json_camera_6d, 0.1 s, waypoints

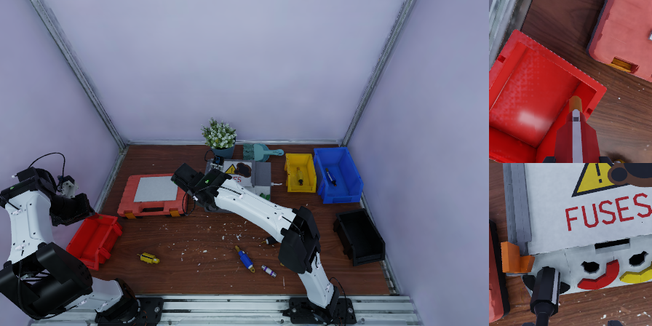R -102 92 801, 3 2 100, 97 26 -3, 44. L -519 170 767, 3 38 92, 90 -41 14, 26. Camera 877, -1 -64 -77
{"right": {"position": [-0.102, 0.092, 0.801], "rotation": [0.258, -0.966, 0.008, 0.966, 0.257, -0.031], "gripper": 0.044}, "left": {"position": [-0.519, 0.170, 0.767], "rotation": [-0.432, -0.829, 0.355, 0.901, -0.409, 0.141], "gripper": 0.026}}

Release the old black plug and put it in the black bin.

{"right": {"position": [-0.122, 0.122, 0.788], "rotation": [0.269, -0.962, -0.050, 0.959, 0.272, -0.074], "gripper": 0.045}, "left": {"position": [-0.539, 0.196, 0.767], "rotation": [-0.338, -0.897, 0.285, 0.938, -0.344, 0.028], "gripper": 0.014}}
